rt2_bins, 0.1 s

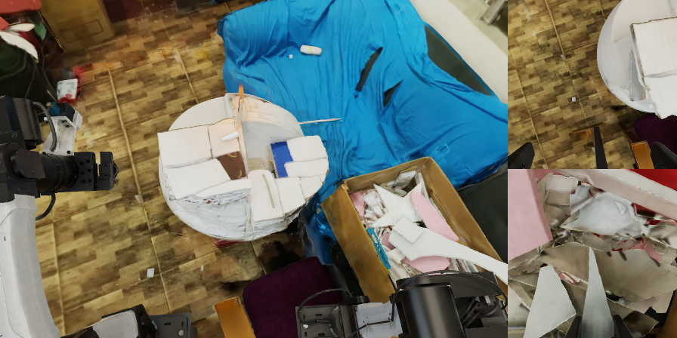R 30 -475 139, 17 -30 -94, -88 -47 -1, 26. L 283 274 488, 45 -1 -89, -1 -100 1, 95. Camera -10 -32 1044, 45 -1 -89, -5 -100 -1

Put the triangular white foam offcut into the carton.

0 128 128 129 127 128 128 255 128 128 128 128 128 128 0
